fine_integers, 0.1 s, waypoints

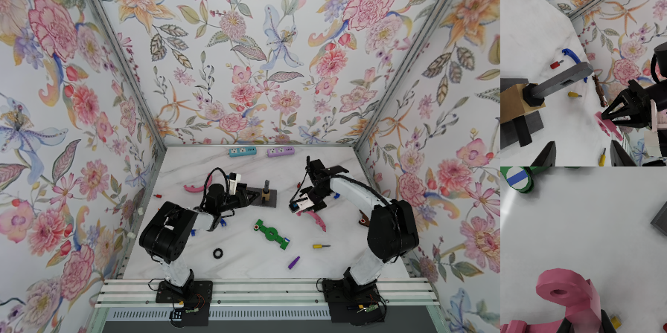R 292 -165 94, -1 26 -97, 88 45 11, 18. L 336 44 133, 41 -90 -16, -40 -34 85, 40. Camera -128 70 892, 63 -1 -77, -1 -100 0
29217,-16492,9442,-15365,-25508,-3233,1757,33632,4368,13280,17859,-910,6942,4038

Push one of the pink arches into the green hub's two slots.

28217,-12039,12328,-14803,-21295,-6214,0,29586,1505,11995,16526,-5293,7192,3946
